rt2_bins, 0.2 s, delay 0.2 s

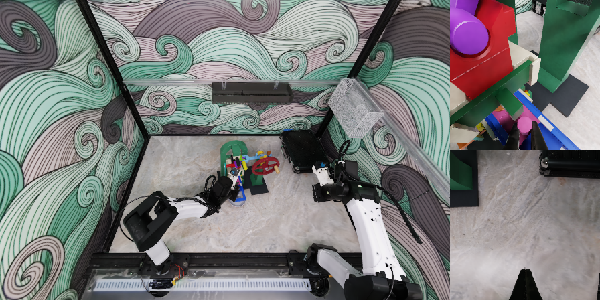R 235 -321 190, 46 6 -88, 14 -99 0, 0. L 326 3 100, 72 -49 -50, -57 -82 -1, 13. Camera -126 57 887, 64 0 -76, 0 -100 0

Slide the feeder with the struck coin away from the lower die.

0 128 128 128 128 128 128 255 123 128 129 128 128 128 226
